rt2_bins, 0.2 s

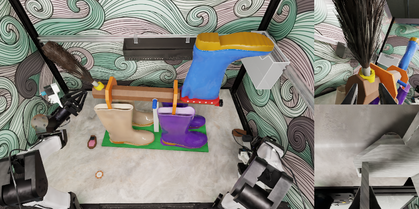R 124 -441 53, -20 1 -98, -2 -100 0, 8. L 389 258 355, 66 -67 34, -75 -56 35, 33. Camera -127 -56 888, 64 1 -77, 0 -100 -1

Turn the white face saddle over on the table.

0 128 128 128 128 128 128 255 128 128 128 128 128 128 163
